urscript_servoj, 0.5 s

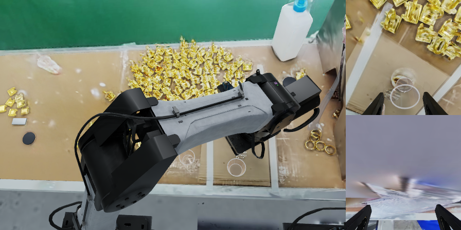R joints -97 94 82 -85 -57 -102, 111 -535 233, 84 -3 -54, 0 -100 5, 95. L joints -59 119 88 -59 -10 -89, 226 -66 40, 14 9 -99, 50 -87 -1, 57. Camera 1 3 696, 39 14 -91, 5 -99 -13
servoj([-1.6869, 1.6440, 1.4340, -1.4897, -0.9886, -1.7848]) # right
rq_move(0) # right
servoj([-1.0262, 2.0727, 1.5293, -1.0300, -0.1691, -1.5546]) # left
rq_move(103) # left

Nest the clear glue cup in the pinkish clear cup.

servoj([-1.0256, 2.0778, 1.5098, -0.9955, -0.1685, -1.5551]) # left
rq_move(99) # left
